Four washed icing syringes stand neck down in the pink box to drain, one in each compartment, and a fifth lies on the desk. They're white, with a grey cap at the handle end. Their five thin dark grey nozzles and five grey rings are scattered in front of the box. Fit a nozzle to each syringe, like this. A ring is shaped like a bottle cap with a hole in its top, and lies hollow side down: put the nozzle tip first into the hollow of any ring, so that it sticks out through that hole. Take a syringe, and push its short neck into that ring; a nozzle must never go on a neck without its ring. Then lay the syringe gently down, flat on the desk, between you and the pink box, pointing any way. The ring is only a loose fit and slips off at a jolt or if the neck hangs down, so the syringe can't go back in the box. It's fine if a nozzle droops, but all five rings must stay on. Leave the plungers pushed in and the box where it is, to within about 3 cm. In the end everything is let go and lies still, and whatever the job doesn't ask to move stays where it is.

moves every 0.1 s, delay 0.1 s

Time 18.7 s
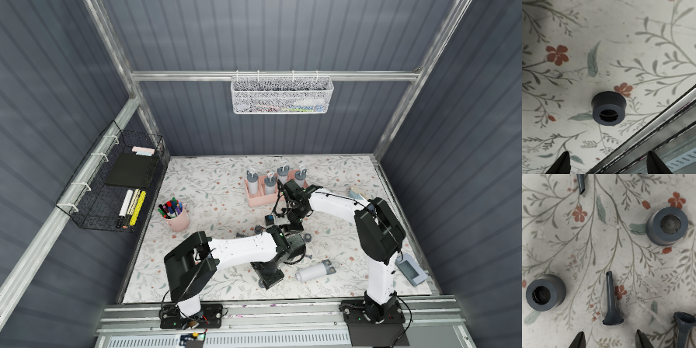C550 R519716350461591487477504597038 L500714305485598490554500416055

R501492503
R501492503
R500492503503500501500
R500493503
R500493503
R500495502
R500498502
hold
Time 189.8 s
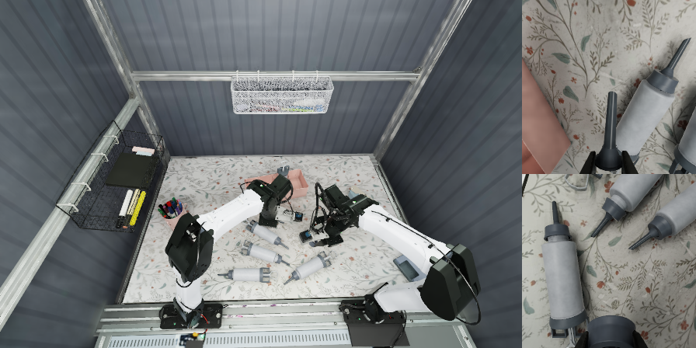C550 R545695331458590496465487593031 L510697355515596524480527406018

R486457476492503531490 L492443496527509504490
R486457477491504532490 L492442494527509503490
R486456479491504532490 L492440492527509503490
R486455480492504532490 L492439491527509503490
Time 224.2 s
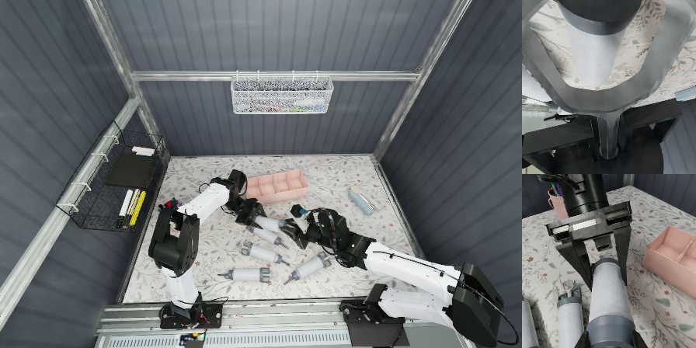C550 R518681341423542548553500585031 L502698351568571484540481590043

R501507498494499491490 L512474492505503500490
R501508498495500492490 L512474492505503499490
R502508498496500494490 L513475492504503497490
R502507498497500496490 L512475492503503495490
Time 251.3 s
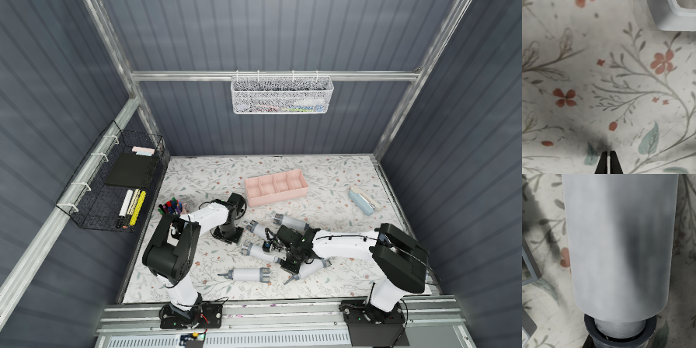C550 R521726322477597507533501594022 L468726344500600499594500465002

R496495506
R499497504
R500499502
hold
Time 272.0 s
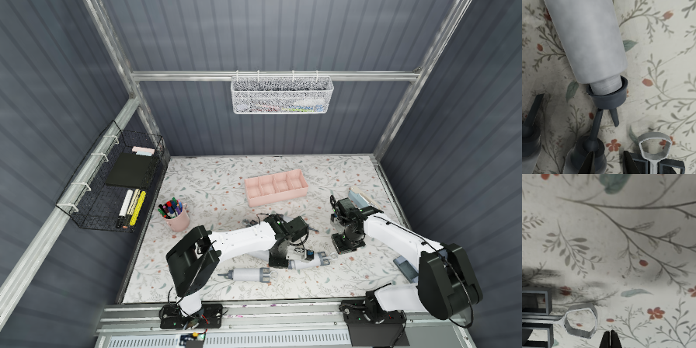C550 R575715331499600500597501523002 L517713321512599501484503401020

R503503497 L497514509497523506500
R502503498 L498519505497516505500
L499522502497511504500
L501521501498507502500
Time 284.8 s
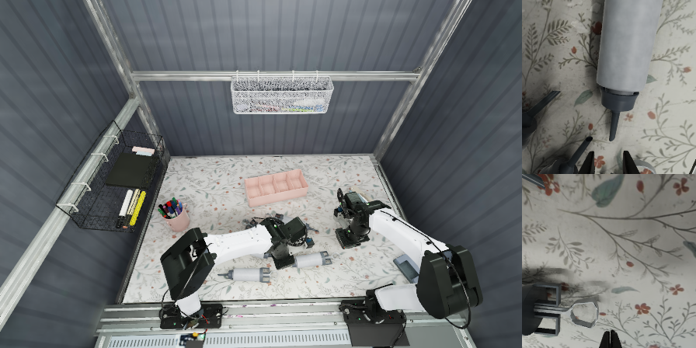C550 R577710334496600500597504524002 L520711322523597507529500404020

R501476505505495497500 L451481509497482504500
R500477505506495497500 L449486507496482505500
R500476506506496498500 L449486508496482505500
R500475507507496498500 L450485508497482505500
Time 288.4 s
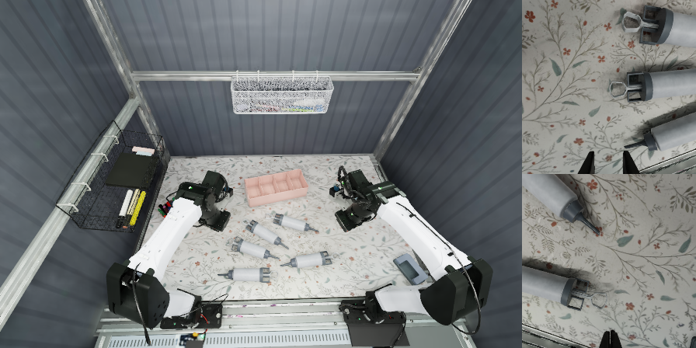C550 R570685343491598517590501544002 L463686342509598517591499458020

hold
R500500500500501500540 L501500501500501500539
R499500500500501500540 L501500501500501500539
R500500500500501500539 L501500501500500500520
R500500500500501500519
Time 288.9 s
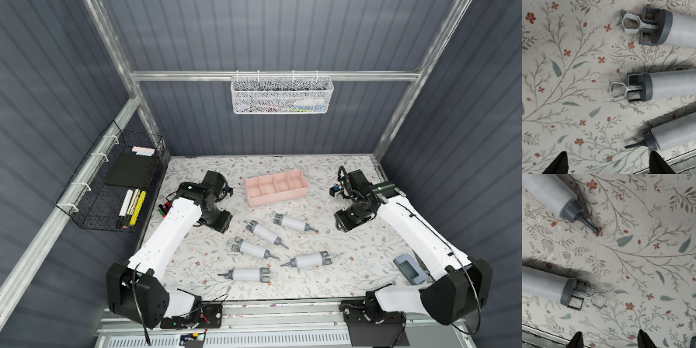C550 R570685343491598517590500544041 L463685343509598517591499458059

R500500500500501500510
hold
hold
hold
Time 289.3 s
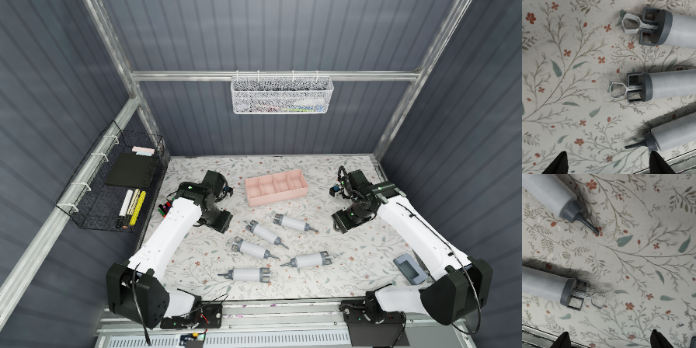C550 R570685343491598517590500543060 L463685343509598517591499458059

hold
hold
hold
hold
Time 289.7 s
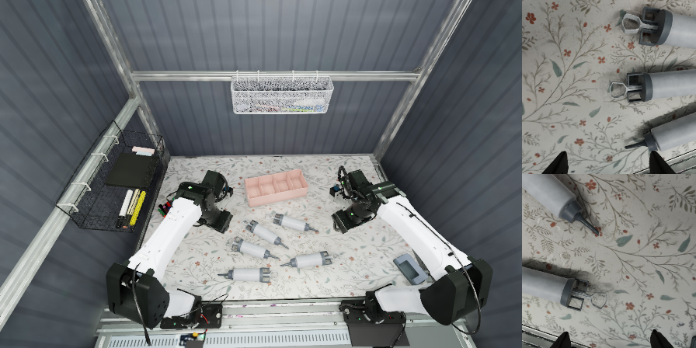C550 R570685343492598517590500543060 L463685343509598517591499458059

hold
hold
hold
hold
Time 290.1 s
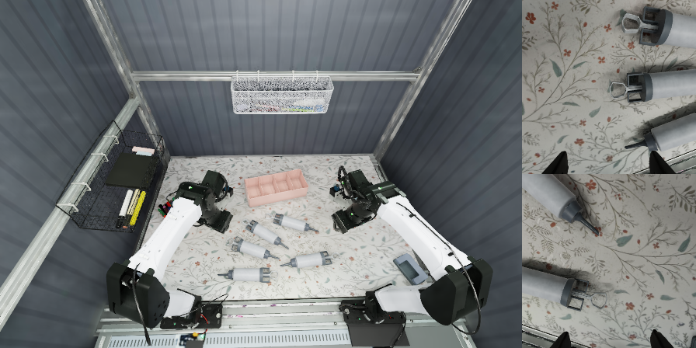C550 R570685343492598517590500543060 L463685343509598517591499458059

hold
hold
hold
hold
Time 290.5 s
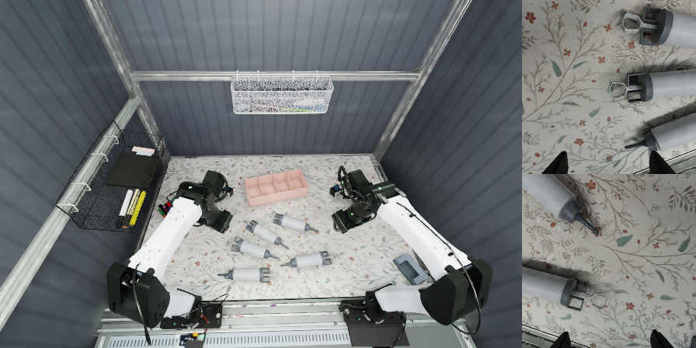C550 R570685343492598517590500543060 L463686343509598517591499458059

hold
hold
hold
hold
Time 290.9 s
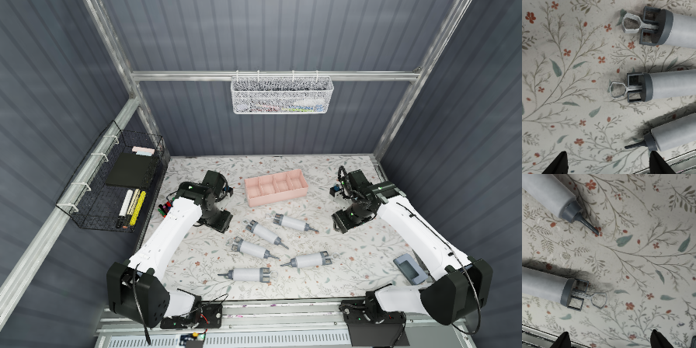C550 R570685343492598517590500543060 L463686343509598517591499458059

done
